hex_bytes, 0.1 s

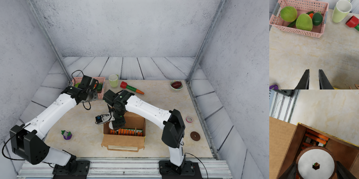R -114 686 337, -31 95 -8, -33 -2 94, 66. L -276 638 506, -14 78 61, 97 0 23, 18. Camera 875, 0 75 66, 100 -1 0

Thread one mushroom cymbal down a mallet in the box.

7FA80281280080080050A800800800800800800CE8
